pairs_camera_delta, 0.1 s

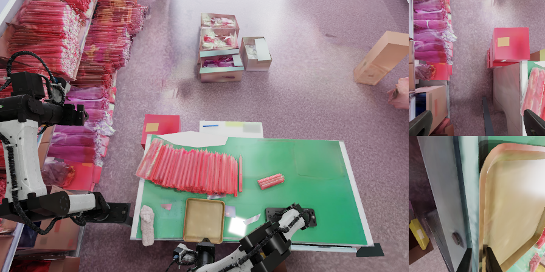R 6 418 863, 4 -18 98, 6 -98 -18, 14. L -459 -70 764, -2 -2 100, 100 3 2, 94. Camera 967, 1 -46 -89

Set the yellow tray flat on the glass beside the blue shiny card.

R: position x=+0 y=+4 z=-20 rotation rx=-1.2 ry=+0.1 rz=+0.3 grip=-1 | L: position x=+0 y=+0 z=+0
